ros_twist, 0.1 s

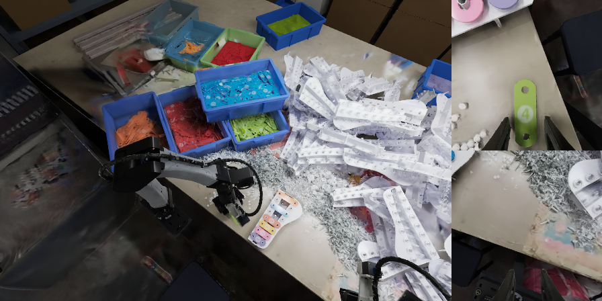R 161 -290 146, 36 16 -92, 40 -91 0, 29. L 158 102 15, -14 -38 -92, -95 31 2, 38. Camera -8 -3 823, 39 32 -87, 64 -77 0

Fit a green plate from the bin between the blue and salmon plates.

right_twist: {linear: {x: 0.000, y: 0.000, z: 0.000}, angular: {x: 0.00, y: 0.00, z: 0.00}}
right_gripper: {position: 0.028}
left_twist: {linear: {x: -0.006, y: 0.006, z: -0.012}, angular: {x: 0.00, y: 0.00, z: 0.00}}
left_gripper: {position: 0.037}
